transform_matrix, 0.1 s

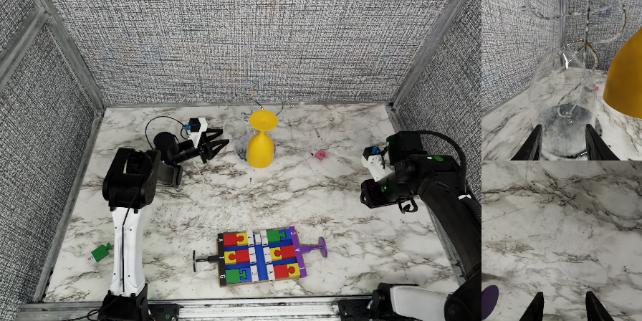R 260 -304 142, 25 5 -97, 17 -99 0, 40. L 502 94 111, 37 -93 7, -93 -37 1, 40. Camera -92 49 844, 57 -1 -82, -2 -100 0
right matrix: 0.954 0.168 0.250 0.260 0.161 -0.986 0.047 -0.304 0.254 -0.005 -0.967 0.142; gripper: 0.040
left matrix: -0.016 -0.930 0.368 0.502 0.068 -0.368 -0.927 0.094 0.998 0.010 0.069 0.111; gripper: 0.040

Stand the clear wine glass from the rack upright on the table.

right matrix: 0.953 0.168 0.250 0.261 0.162 -0.986 0.047 -0.304 0.255 -0.005 -0.967 0.142
left matrix: 0.005 -0.929 0.369 0.505 0.064 -0.368 -0.928 0.083 0.998 0.028 0.057 0.108
